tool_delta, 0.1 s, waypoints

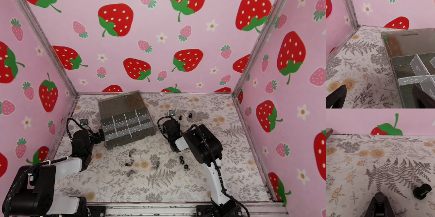R 45 868 605, -4 38 92, 100 1 4, 13. L -389 787 486, -21 39 90, 98 2 22, 95. Camera 892, 0 78 63, 100 0 0

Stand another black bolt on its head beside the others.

R497501499499496498524 L500500500
